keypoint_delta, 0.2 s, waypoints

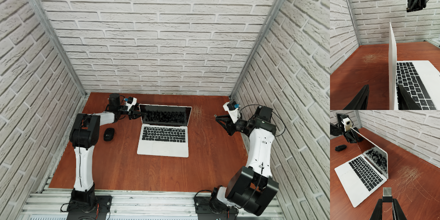R 277 616 448, -63 43 64, 71 1 70, 13. L -115 741 595, 100 4 0, 0 6 -100, 42. Camera 882, 1 78 63, 100 -2 0

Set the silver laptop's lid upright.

R500500500505500505495500495 L499496496499493473501505519
